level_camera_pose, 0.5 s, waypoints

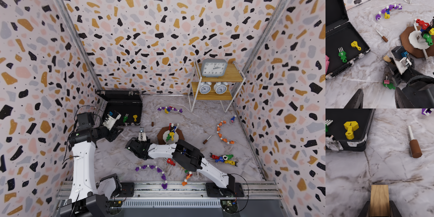R -119 867 453, -6 50 86, 100 1 7, 21. L -228 641 385, 45 65 61, 81 0 -59, 43. Camera 879, 2 77 64, 100 -2 0
R470717363494550586600501507021 L443660346545565561581500441043

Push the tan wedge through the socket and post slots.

R471706363494550587600502506000
